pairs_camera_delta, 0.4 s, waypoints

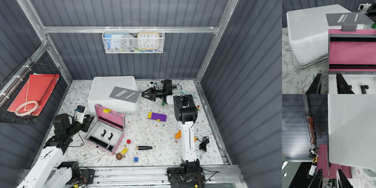R 17 4 961, -100 6 -4, 1 66 75, 22. L -306 141 811, 38 -33 86, 91 31 -28, 24. Camera 867, -1 -64 -77

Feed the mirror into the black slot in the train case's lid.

R: position x=-27 y=+0 z=-2 rotation rx=-0.1 ry=+0.1 rz=+0.0 grip=-1 | L: grip=+1
